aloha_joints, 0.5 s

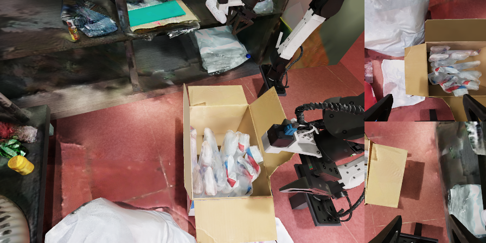R joints -3 75 90 -81 -6 -12, 271 -277 418, 40 8 -91, 18 -98 -1, 62. L joints 12 76 99 -83 7 12, 276 319 460, 50 -2 -87, -3 -100 0, 94. Camera 502 495 858, -5 -58 -81, -100 2 5
[0.216, 1.333, 1.723, -1.455, 0.123, 0.213, 1.00, -0.051, 1.317, 1.566, -1.418, -0.099, -0.214, 0.66]

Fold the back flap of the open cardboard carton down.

[0.216, 1.333, 1.723, -1.455, 0.123, 0.213, 1.00, 0.253, 1.336, 1.236, -1.098, -0.161, -0.429, 0.15]
